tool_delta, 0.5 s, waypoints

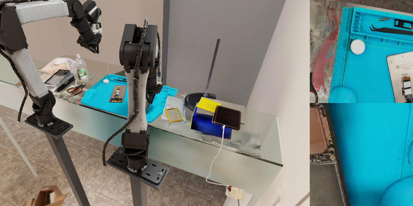R -19 548 741, -1 100 1, 91 1 -42, 9. L -291 368 915, 10 90 42, 97 0 -23, 13. Camera 591, 0 60 80, 100 -1 0

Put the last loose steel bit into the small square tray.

R504501524500499501499 L500500500500500500501
